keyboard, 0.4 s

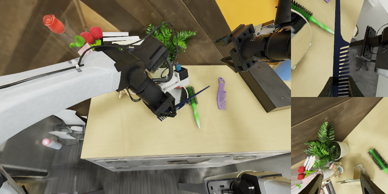R 248 294 352, -30 68 67, 58 69 -44, 62. L 92 396 189, 65 74 -17, 37 -51 -78, 25. Camera 556, 3 85 52, 100 -3 0

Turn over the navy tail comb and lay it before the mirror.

R> d30 f46 w20 k13 q4 l9 L> a11 f28 w1 i9 e8 j5 x25
